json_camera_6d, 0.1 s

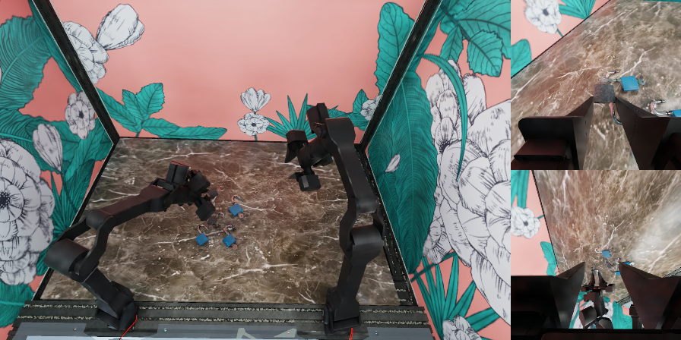R 107 -2 815, -43 39 81, 20 92 -33, 51. L -169 88 938, 50 7 86, 58 71 -39, 29. Camera 876, 2 -64 -77
{"right": {"position": [0.107, -0.002, 0.815], "rotation": [0.880, -0.017, 0.475, 0.198, 0.922, -0.332], "gripper": 0.051}, "left": {"position": [-0.169, 0.088, 0.938], "rotation": [0.642, -0.697, -0.317, 0.581, 0.713, -0.392], "gripper": 0.029}}

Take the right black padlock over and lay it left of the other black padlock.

{"right": {"position": [0.107, -0.002, 0.815], "rotation": [0.880, -0.017, 0.475, 0.198, 0.922, -0.332], "gripper": 0.051}, "left": {"position": [-0.215, 0.124, 0.938], "rotation": [0.547, -0.801, -0.244, 0.705, 0.598, -0.382], "gripper": 0.000}}
